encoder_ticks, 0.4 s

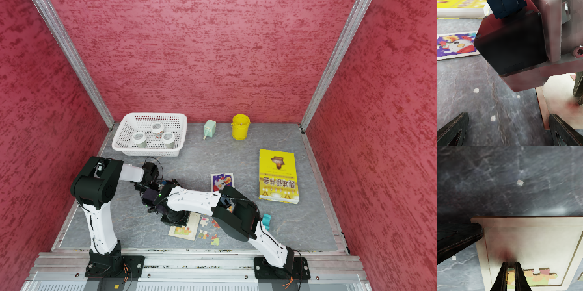R joints 68 128 101 -64 1 79, 156 90 18, 0 -3 -100, -17 -99 3, 7. L joints -10 117 53 -31 67 95, 258 104 15, -19 -90 -40, -98 21 1, 93. Camera -118 -66 866, 63 0 -78, 1 -100 1
2827,3510,3202,1320,2059,2942,7,1932,3378,2657,1691,2807,3125,93

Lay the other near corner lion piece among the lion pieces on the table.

2827,3496,3217,1301,2049,2940,1,1930,3378,2647,1715,2774,3129,93
